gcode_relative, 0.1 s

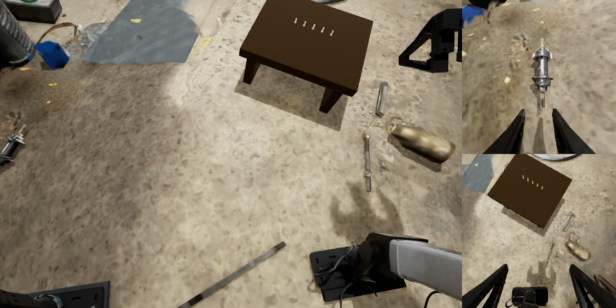R 277 -354 511, 50 -1 -87, -1 -100 1, 95. L 361 629 73, 64 -20 -74, -33 -95 -2, 42. Camera 58 -2 745, 38 -12 -92, -14 -99 7

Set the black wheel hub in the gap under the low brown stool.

T2 G91 G1 X-0.2 Y0.6 Z0.1 A0.0 B0.0 C0.0 S42.2
